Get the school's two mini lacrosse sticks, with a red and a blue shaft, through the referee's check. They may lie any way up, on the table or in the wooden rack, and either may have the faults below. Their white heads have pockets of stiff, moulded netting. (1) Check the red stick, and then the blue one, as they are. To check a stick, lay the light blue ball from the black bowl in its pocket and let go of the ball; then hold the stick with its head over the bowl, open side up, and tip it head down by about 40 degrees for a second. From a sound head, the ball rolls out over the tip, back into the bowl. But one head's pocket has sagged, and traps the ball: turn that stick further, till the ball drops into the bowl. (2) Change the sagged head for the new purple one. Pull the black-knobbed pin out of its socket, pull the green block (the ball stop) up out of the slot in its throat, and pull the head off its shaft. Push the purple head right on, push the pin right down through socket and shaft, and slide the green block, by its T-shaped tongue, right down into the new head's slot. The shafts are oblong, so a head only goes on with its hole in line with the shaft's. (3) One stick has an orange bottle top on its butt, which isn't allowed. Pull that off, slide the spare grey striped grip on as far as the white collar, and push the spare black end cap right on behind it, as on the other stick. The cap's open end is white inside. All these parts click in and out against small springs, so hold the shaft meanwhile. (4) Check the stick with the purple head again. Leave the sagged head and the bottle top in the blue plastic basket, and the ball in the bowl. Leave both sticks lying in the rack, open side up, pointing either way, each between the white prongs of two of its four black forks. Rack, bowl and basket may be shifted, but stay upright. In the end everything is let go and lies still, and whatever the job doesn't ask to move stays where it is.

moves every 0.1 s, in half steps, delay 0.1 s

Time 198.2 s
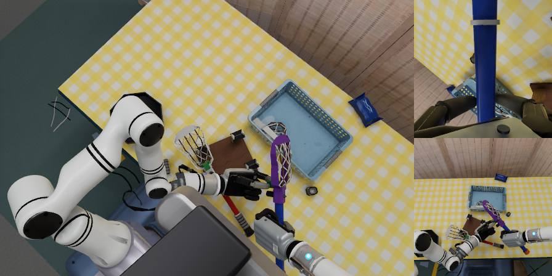C577 R550726244551578536414548516021e546619204 L544722269580445476560576525014e466660295

L504490499
L503490497
L503490497
L503492497
L503492497
L502494499
L502494499
L502494499
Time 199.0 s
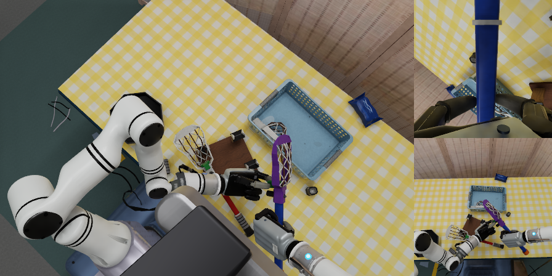C577 R550726244550579536414548516021e546619204 L544721269580445476560576525014e466660295

L502496499
hold
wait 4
L503498497
L506496498
L507494496
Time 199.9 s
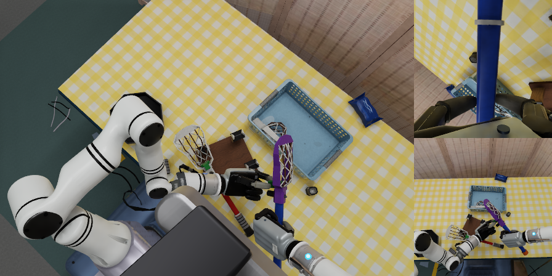C577 R550726244550579536414548516021e546619204 L544721269579444476561575525014e467659295

L507496496
L506498498
hold
hold
hold
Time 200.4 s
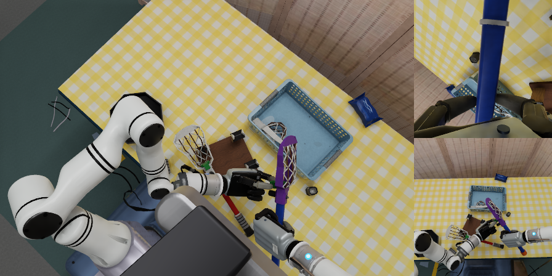C577 R550726244550578536414548516021e546619204 L545720269579444476561575525014e467659294

hold
L491506502
L485510504
L481514506
R506504500 L485514504
R509504498 L485518507
R510502499 L484518509
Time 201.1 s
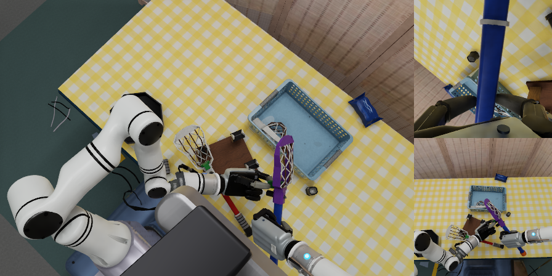C577 R548726244549579537413547515021e546619204 L544720269578443476562574525014e466660295

R510502499 L481522511
R510502499 L479524512
R508502501 L481524511
R507500499 L485522510501496504490
R504500499 L488522510501496504490
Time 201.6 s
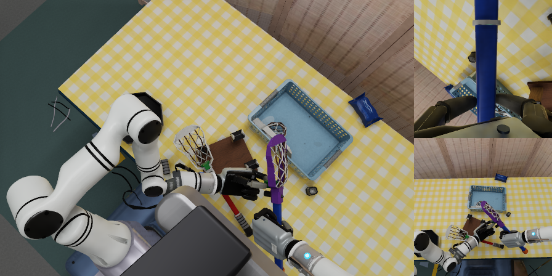C577 R549726245550579537413547515021e546619204 L542720269577442475563573524014e465661296

L491520511500496506490
L491520511501498507490
L491520511501498507490
L491520511501496507490
L492520509500496506490
L492520509500496506490
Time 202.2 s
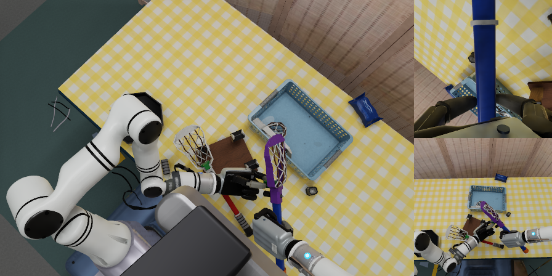C577 R549726245550579537413547516021e546619204 L541720269577441475564573525014e465662296

L492518509500498506490
L493516511500498506490
L495516510500498506490
L495516510501498504490
L494514508
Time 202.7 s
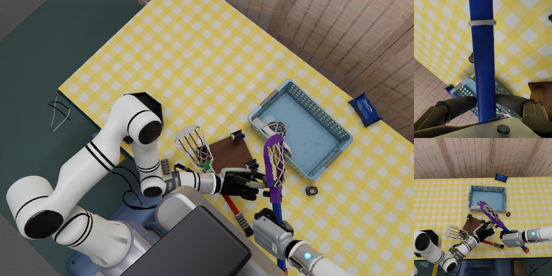C577 R549726245550579536414548516021e546619204 L541721269577441475563573524014e465662296

L494514508501498504490
L494514508500496506490
L494514508500496506490
L494514508
L495514510
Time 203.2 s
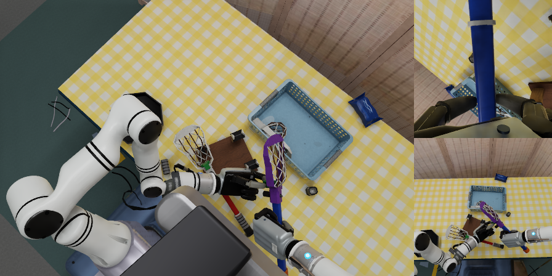C577 R549726245550579536414548516021e546619204 L541721269577442476563574524014e465662296

L495514510
L495514510
L490516506502494512490
L484516506501488517490
L483514504498486520490
L483512504498486520490
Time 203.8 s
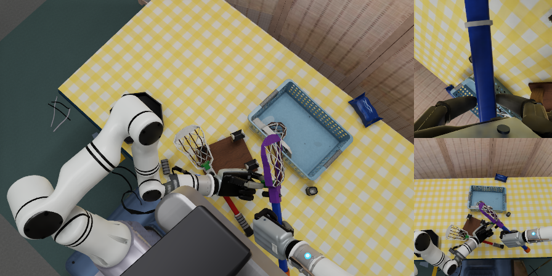C577 R550726244551578536414548516021e546619204 L539723269582447479557578527014e466660295

R493498501 L488504502501486517490
R488496502 L488504495500488516490
R490496503 L492502496501494510490
R493498504
R496498501
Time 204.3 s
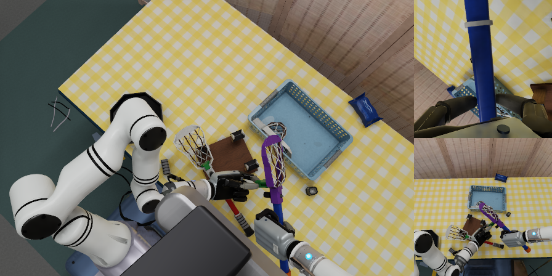C577 R550726244551578536414548516021e546619204 L536723270589457487545584532014e469655292

L499504498
L499504498
L499504498
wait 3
L500504497498498494490
L499508496498496488490
L497508497498496486490
L499508498500496484490
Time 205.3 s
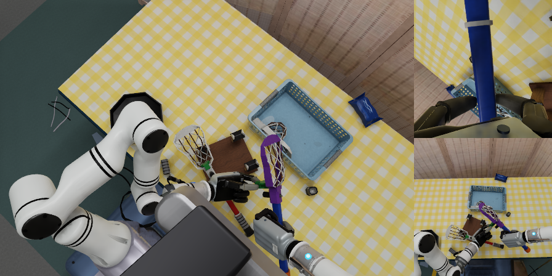C577 R550726244550579536414548516021e546619204 L536725269588453488548582532014e469659291

L500504500499496490490
hold
hold
hold
hold
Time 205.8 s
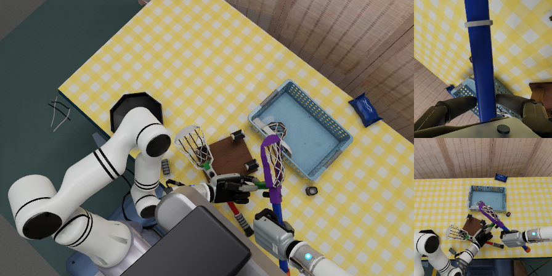C577 R550726244550579536414548516021e546619204 L536725269585449490551579533014e470665290

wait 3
L500498500499504496490
L503496500499506493490
L504498502499506493490
L504498499499506493490
L506496498499504496490
L507496499
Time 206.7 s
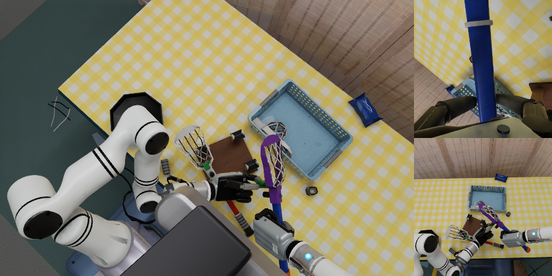C577 R550726244550579536414548516021e546619204 L537724269581443488557576530014e468667292

L510492499
L513490500
L514488498
L516486500
L517486499
